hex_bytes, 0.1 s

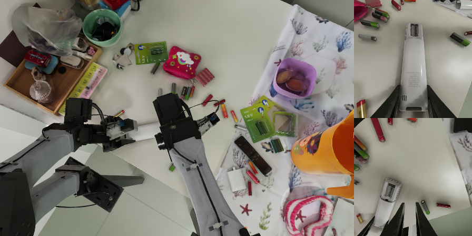R 18 684 113, 10 99 14, 54 6 -84, 23. L -158 745 141, 71 69 12, 19 -2 -98, 48. Camera 758, 0 97 26, 100 0 0

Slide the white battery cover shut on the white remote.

81A8D47ED87D8516CFA3F800800800800800800F3D
